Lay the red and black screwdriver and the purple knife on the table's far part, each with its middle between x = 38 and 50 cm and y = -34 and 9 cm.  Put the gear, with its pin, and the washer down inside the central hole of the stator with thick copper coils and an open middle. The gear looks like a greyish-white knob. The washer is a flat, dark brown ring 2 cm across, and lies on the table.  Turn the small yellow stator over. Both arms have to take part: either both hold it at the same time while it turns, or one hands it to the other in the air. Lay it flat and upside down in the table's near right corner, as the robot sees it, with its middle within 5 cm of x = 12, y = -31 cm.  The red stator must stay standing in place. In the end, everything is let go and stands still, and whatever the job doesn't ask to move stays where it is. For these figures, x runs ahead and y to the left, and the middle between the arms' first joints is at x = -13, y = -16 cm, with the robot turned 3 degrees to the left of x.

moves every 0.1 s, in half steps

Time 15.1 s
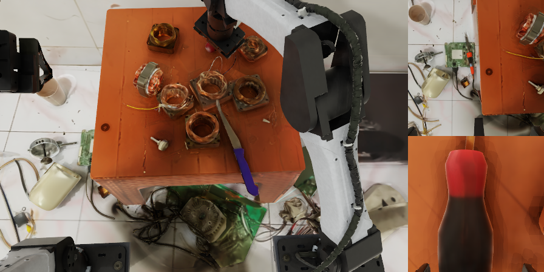C568 R514649368500594533573522435068 L440586303498590543600501503081

R512408496509500504500 L556526487504478500491
R511400499510498506500 L561530487504478498495
R511394499515494508500 L563530486504478498490
R513396498521490510500 L563530486504476500490
R516400496523488511500 L561530487504476500495
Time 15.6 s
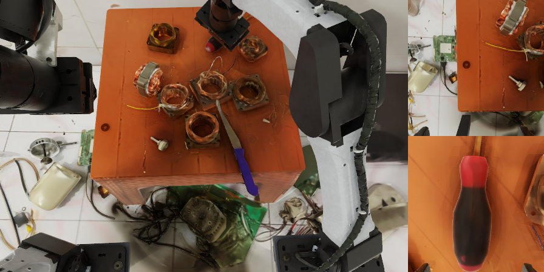C568 R515638366499593536574525438068 L456594300497591542600501505065

R531408491527484513500 L561530487506474499491
R543410492533480517500 L559532488504474500491
R553412489536478518500 L560536490503474501494
R556406492539478520500 L561538492503476501491
R555406494541476520500 L558538491503476501491
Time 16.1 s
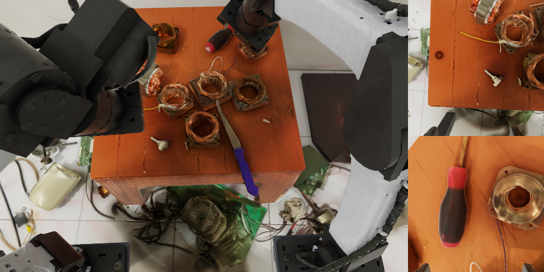C568 R526629360490589545577536447068 L472601296495591541599501511051

R557412489540476518500 L558536491503476501495
R538428496534480514500 L538524495503478501500
R539432494531480513500 L538526495503480501500
R546436488530480512500 L541526493503482501500
R561438474530480512500 L555532488504484503500
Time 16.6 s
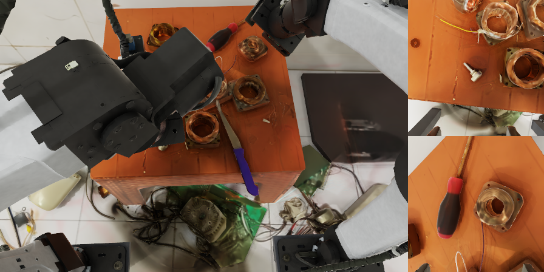C568 R538623355480582553578546457068 L484607294493591540598500518048

R549438482528484511500 L543526492502486504500
R546434484532480511500 L542524494504484503500
R545438482533476512500 L546520494505484502500
R555444468533474512500 L559524493505484502500
R547446478531480509500 L548516494504488500500
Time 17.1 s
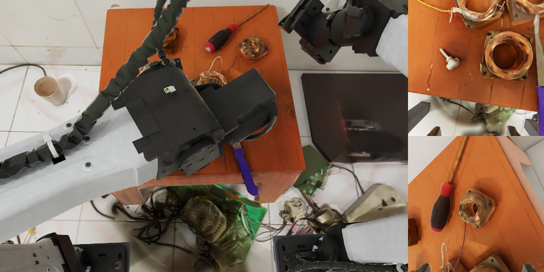C568 R552618350473576559577554465068 L496615291490592539598501522048

R541440479534478510500 L546516497504486500500
R542440477536474509500 L547514496504486500500
R553442467537472511500 L562520494505486502500
R543446474533476508500 L547518492504490503500
R537444472536474509500 L546520493504488503500
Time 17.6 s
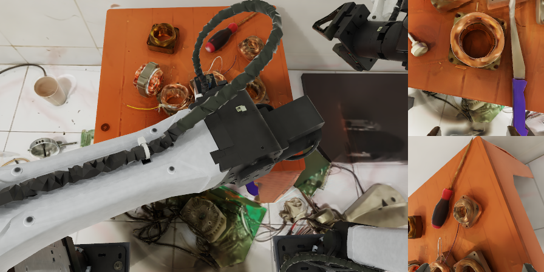C568 R565613345465567565575562476068 L508620289490592538596500527048

R536444469536470509500 L546518493504488503500
R551444459538470510500 L561522492504488503500
R537448468534474505500 L545520491503490505500
R504460473527476504500 L543522492503490505500
R478470482519478502500 L538518492503490505500
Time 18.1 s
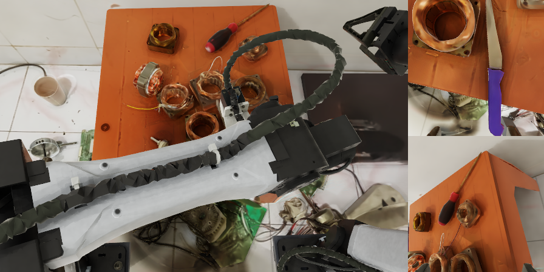C568 R576608342458558570574567489068 L519625287489592537595499530048

R475474486514484502500 L540520491503490505500
R482476487514488502500 L532520488502492508500
R485476488512490501500 L516514492502492508500
R485476488512492501500 L502514499502494508500
R488480490512494501500 L492516502500494509500
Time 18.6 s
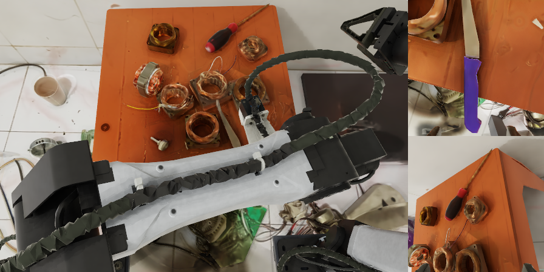C568 R573606340454555570573568496068 L528630286490592537594497534048

R493488495509496500500 L489520505500496509500
R498494501 L491522505500496509500
R503496505 L491524505500498509500
R503498505 L490524503501498511500
R503500505 L488528504501498511500
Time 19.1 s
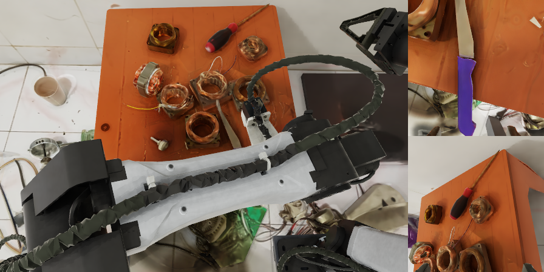C568 R572605340452552571573568500068 L530632287490592538594496534048

L486526503501498511500
L483520502501498511500
R503504501 L480514501499498512500
R502504499 L480512501499498512500
R502504499 L479512499499498512500
R502504499 L479512499499498512500
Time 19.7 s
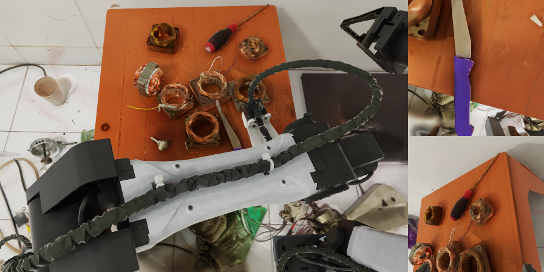C568 R572604340452552571574568500068 L530634287490592538594496534048

R502504499 L479510499499498512500
R500504500 L482506500501498511500
L485502501502498508500
L489498501
R502504499 L494498501
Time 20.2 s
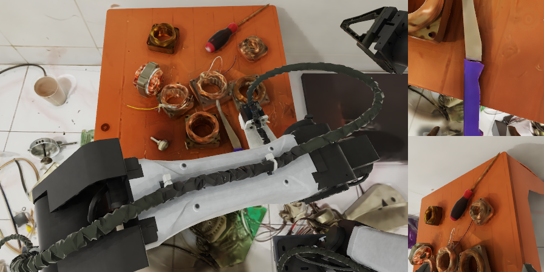C568 R572604340452552571574568500068 L528635287485591538594501535048

hold
hold
hold
L503496501
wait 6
L501510511
L499524521499498498500
L496536527
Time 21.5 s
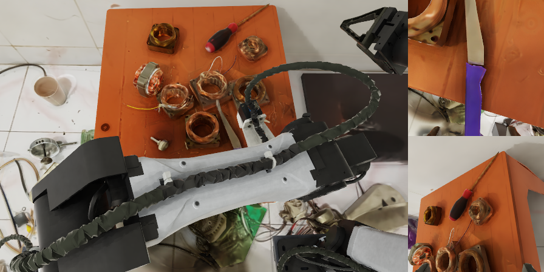C568 R572605340453552571574568500068 L527636288485591538593501536048

L497546529
L498552523
L503554519
L505540511499506498500
L505538511498504496500
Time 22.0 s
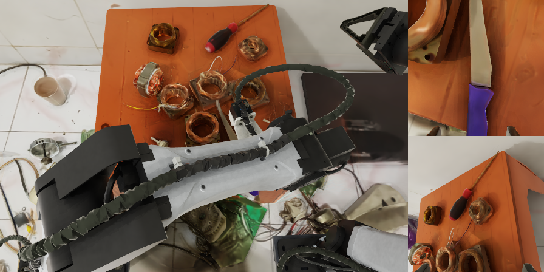C568 R572605340453552571574568499068 L525643292483591537593502538048

L505534511
L503536510
L504530507
L504530504
L504530504
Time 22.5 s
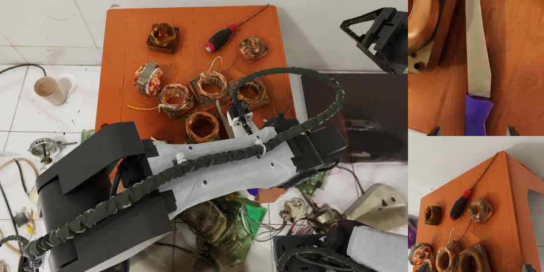C568 R572605340453552571574568499068 L525646293485591538593500537048

L504530503
L504530503
L504532503
L504528503
L503522501
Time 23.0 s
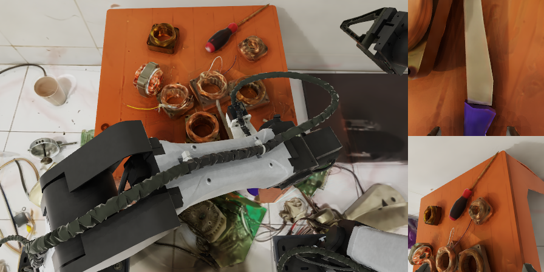C568 R572605340453552571574568499068 L524649294485591538593500537048

L504518500
L504516500
L504516498
L502516499498504501492
L501514497498504501492
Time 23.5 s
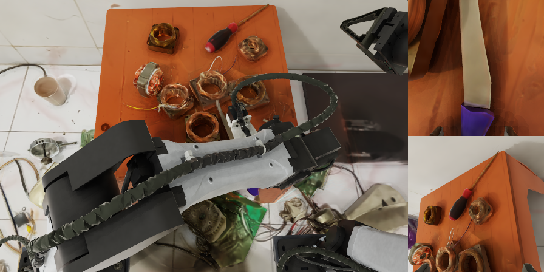C568 R572605340453552571574568499068 L525651294485591538593500537043

L502508499497502499484
L504504498499502498484
L502500499499500498484
L501500497500500500484
L499500498500500500485
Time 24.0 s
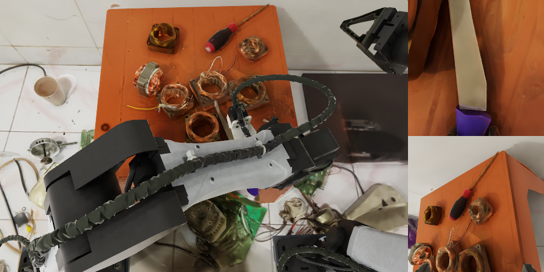C568 R572605340453552571574568499068 L525651294486592538593500536023

L499500498500500500486
L499500498500500500492
L499498498500500500492
L499498498500500500492
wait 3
L503484496
L505468493
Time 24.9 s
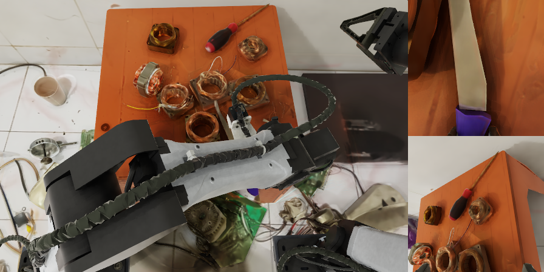C568 R572605340453552571574568499068 L525651294485592537593500536023

L507450492
L512432492
L514412493501504497490
L513398491503510496490
L493380513502526495490
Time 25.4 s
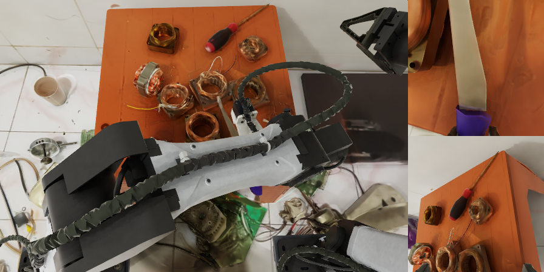C568 R572605340453552571574568499068 L526643293484592537594503533023

L473366536502538495490
L459382556502540495490
L448410571504536498490
L445442573503534501490
L465466547501528502490
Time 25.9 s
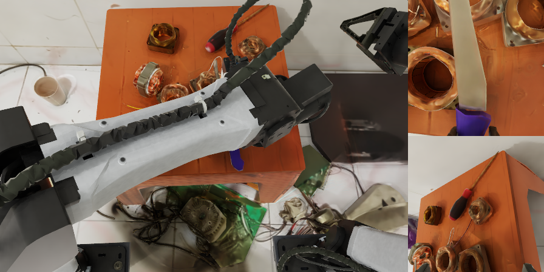C568 R572605340453552571574568499068 L517628303492592538598501517023

L472470547503526496490
L472466555504526494490
L463462568507526492490
L474460560509520491490
L475464562509520491490
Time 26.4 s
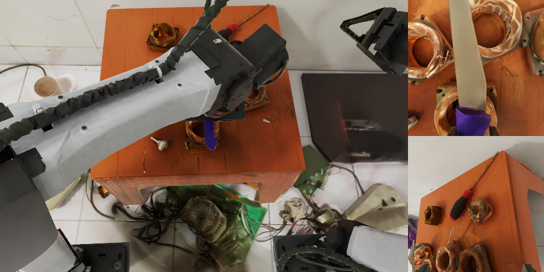C568 R572605340453552571574568499068 L506627314493593536600505506023

L475468562509522491490
L466470571508524489490
L472468561511518490490
L474464564511520490490
L477464565511524490490
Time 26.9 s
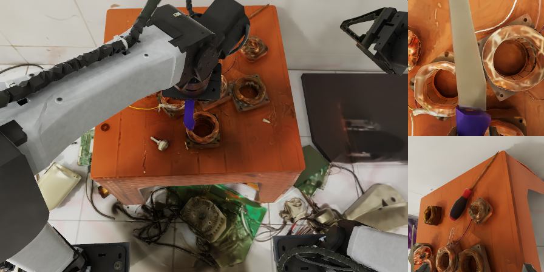C568 R572605340453552571574568499068 L497628324497594534600504497023

L471464575511528490490
L478464567512522489490
L478462572514522488490
L483464578514524488490
L475464589514528488490
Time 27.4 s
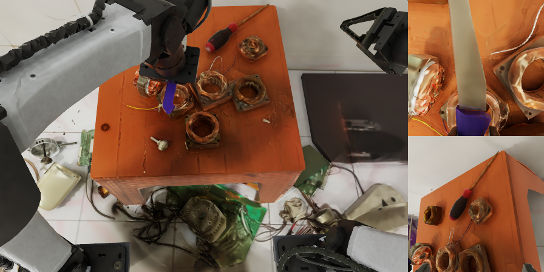C568 R572605340453552571573568499068 L488627333503594533599502486023

L483468578513522491490
L479474578513522494490
L481476577511524495490
L473474588512526492490
L476476573511520495490
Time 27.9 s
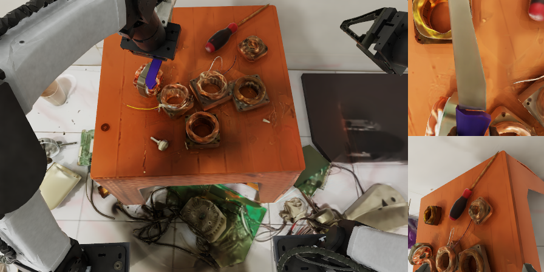C568 R572605340453552571573568499068 L480626346508594534597500477023

L470480569509520495490
L471482571509522495490
L467482581509524495490
L475482566509520495490
L468486565509520495490
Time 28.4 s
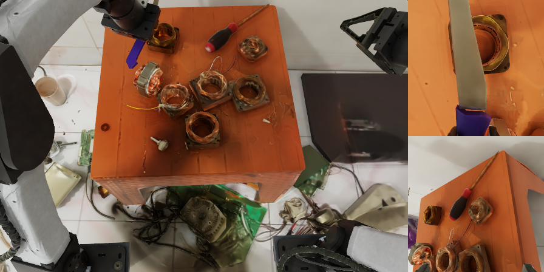C568 R572605340453552571573568499068 L470627357511594533595500469023

L468490565507524496490
L464494579508526494490
L472494564509520495490
L470506556506524495490
L474512556506528495490
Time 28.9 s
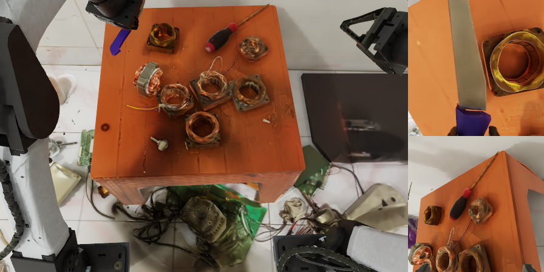C568 R572605340453552571573568499068 L462630368515594531591499459023

L469518572508532494490
L480514555509526495490
L482530540507528496490
L494538528506530495490
L499542534510532493490
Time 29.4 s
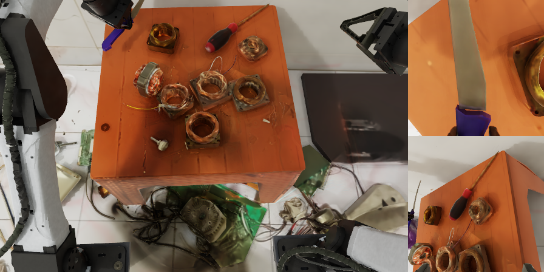C568 R572605340453552571573568499068 L456640374521594527584497446023

L504538534511530495490
L501528533513522494490
L504514534515514495490
L508506534517510494490
L508506529515508495490
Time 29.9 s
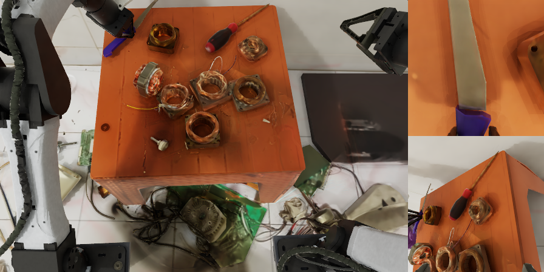C568 R572605340453552571573568499068 L456648375524594525578497438023

L507512523513506494490
L507508523511506495490
L507508523511504495490
L507508523511504495490
L506512521510502493490
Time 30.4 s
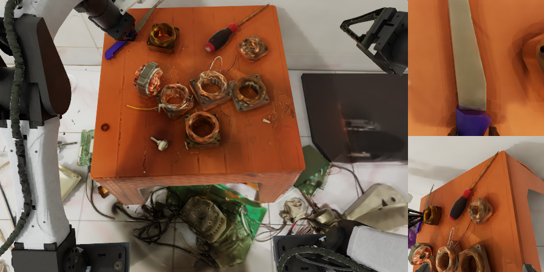C568 R572605340453552571573568499068 L456651376524594525577497436023

L507510519508502494490
L508504521508502494490
L508502521508502494490
L507502519508502494528
L507502519508502494528
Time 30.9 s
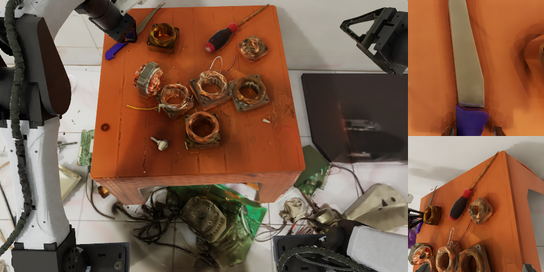C568 R572605340453552571573568499068 L456651376524594525577498436030

L507502519508502494519
L505502515506502495500
L503502510
L500502504
hold
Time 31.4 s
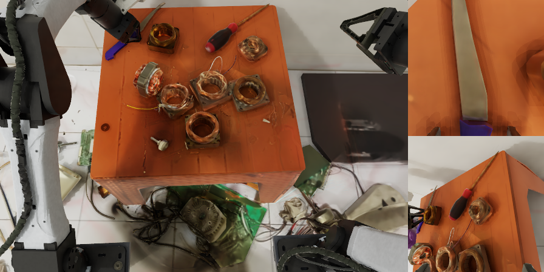C568 R572605340453552571573568499068 L457651378527592529576498436049

hold
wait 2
L499484498
L499466498
L499444498
L497424499498496501500
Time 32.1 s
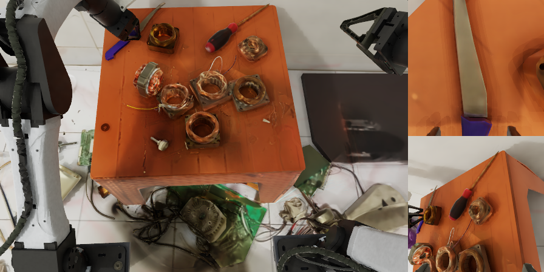C568 R572605340453552571573568499068 L457648379527592528576497435049

L496426484491486505495
L493440463482474509495
L489462429474470511492
L484466407475468513495
L486452397479470513500
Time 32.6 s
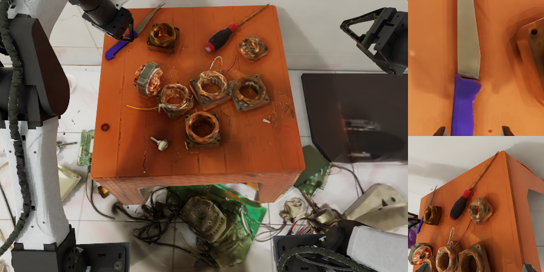C568 R572605340453552571573568499068 L454646372522596520583493445041

L494432429494478510500
L494420445505480509500
L493430437505482509500
L491444415498480510500
L493446441502484508500
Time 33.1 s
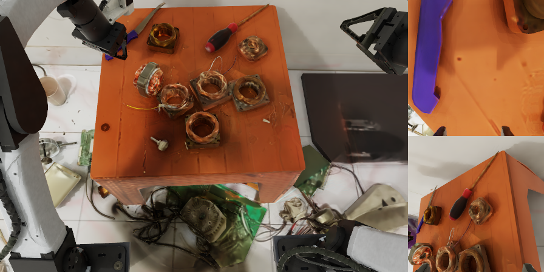C568 R572605340453552571573568499068 L452641353515598511589491456041

L494444443505484509495
L493446437505484509495
L489450416500482509500
L493448437502484508500
L491450437500482509500
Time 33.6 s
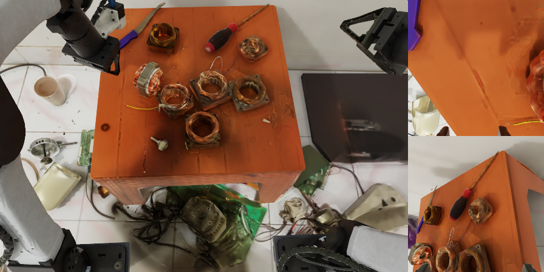C568 R572605340453552571573568499068 L451638341511599509593492464036

L491456428496480511500
L489460407493476513500
L491458424495480512500
L489456425496480511500
L488462428495480512500
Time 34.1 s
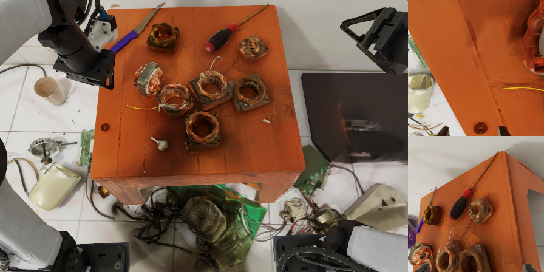C568 R572605340453552571573568499068 L449635328507600504596494474036

L487468421492482511500
L489466429494484510500
L491468442496486509500
L492478453497488508500
L494488461500490509500
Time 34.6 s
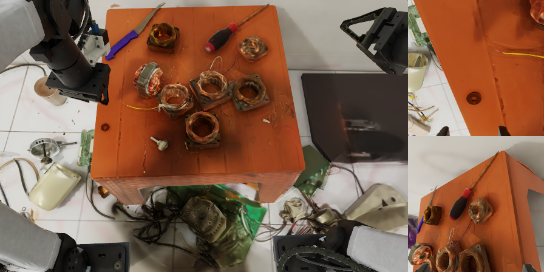C568 R572605340453552571573568499068 L448634318505600499598495482036

L495494467500492509500
L496492475502494508500
L495488485505494506500
L495488487505494506500
L495490485505494506500
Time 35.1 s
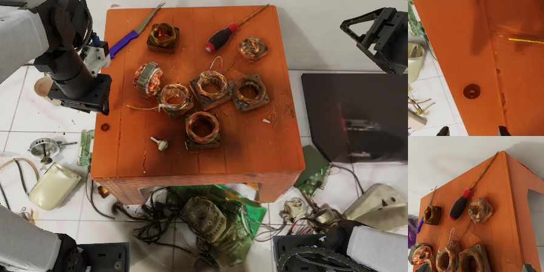C568 R572605340453552571573568499068 L448637315504600495599495484036

L495486487508496507500
L495482491508496507500
L496476496508498507500
L496474497508498507500
L496474496507498505500
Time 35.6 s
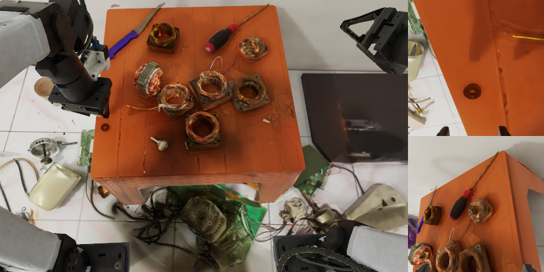C568 R572605340453552571573568499068 L448638314503600495599496485036

L496474497507498505500
L497478495507498505500
L497486495
L498496492
L498504492
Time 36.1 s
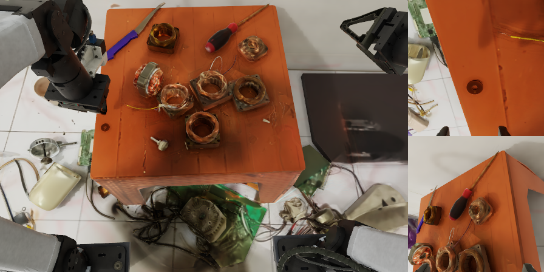C568 R572605340453552571573568499068 L447635314501600500599499486036

L499504494
L500504496
hold
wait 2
L501520502
L503538501
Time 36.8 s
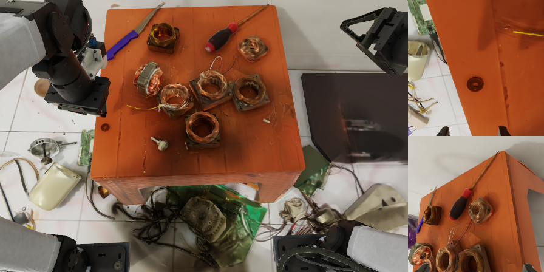C568 R572605340453552571573568499068 L447636312500600498599499486036

L502550504
L504554512
L504554516
L504552516
L504540516
